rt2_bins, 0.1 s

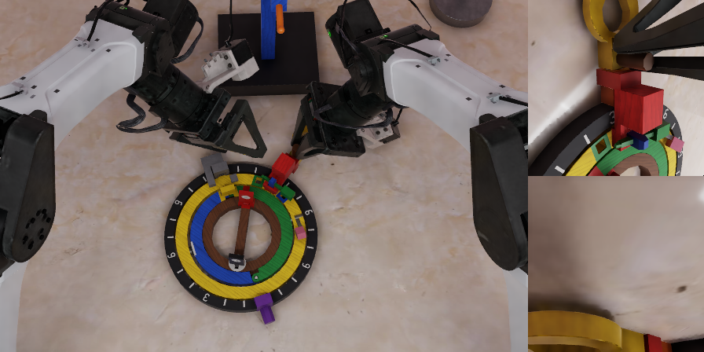R 378 -56 32, -9 51 -86, -98 -19 -1, 18. L 359 34 74, -25 -66 -71, -42 -59 69, 80. Camera -6 -1 845, 39 0 -92, 0 -100 0

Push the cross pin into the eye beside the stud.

0 128 125 132 128 128 128 209 124 130 130 136 135 137 36
